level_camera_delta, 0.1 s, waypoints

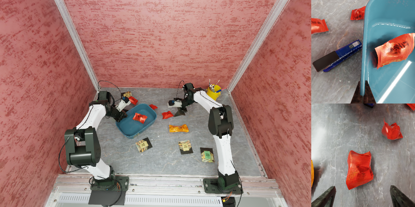R 131 806 585, -62 79 2, -20 -18 96, 84. L -189 739 494, 48 81 34, 70 -12 -70, 4. Camera 876, 0 78 63, 100 0 0

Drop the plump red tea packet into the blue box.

R499499501500499500501 L500500501500499499496
